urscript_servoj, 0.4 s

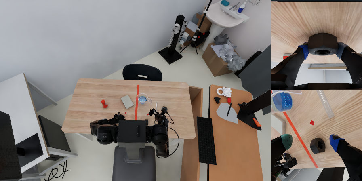R joints -14 14 10 107 49 -26 -60, 231 -167 102, 45 27 -85, -53 -69 -50, 75. L joints -29 -33 78 84 -7 -39 78, 197 200 18, 13 49 -86, -96 28 1, 51. Camera -163 -38 1292, 47 3 -88, 2 -100 -2
servoj([-0.2462, 0.2367, 0.1795, 1.8733, 0.8528, -0.4625, -1.0414]) # right
rq_move(53) # right
servoj([-0.5056, -0.5785, 1.3687, 1.4685, -0.1209, -0.6810, 1.3579]) # left
rq_move(117) # left

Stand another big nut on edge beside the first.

rq_move(51) # right
servoj([-0.5045, -0.6227, 1.3510, 1.5726, -0.1440, -0.6762, 1.3696]) # left
rq_move(225) # left
